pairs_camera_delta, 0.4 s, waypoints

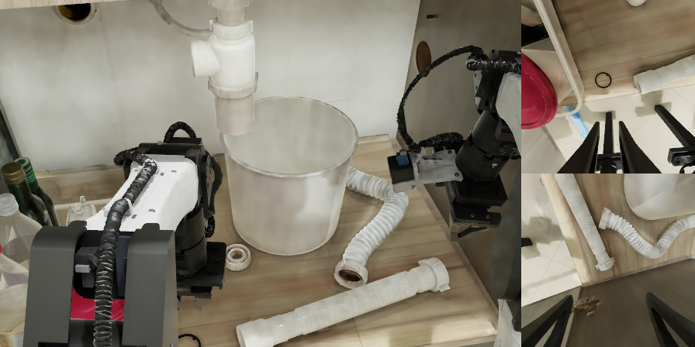R 272 48 812, -13 63 76, -1 -77 64, 94. L -97 174 765, -2 73 68, 100 3 -1, 25. Camera 772, 0 -76 -65

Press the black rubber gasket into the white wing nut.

R: position x=+14 y=+48 z=+60 rotation rx=-9.0 ry=-6.8 rz=-21.9 | L: position x=+5 y=+64 z=+68 rotation rx=-3.4 ry=+0.5 rz=-0.8 grip=+1
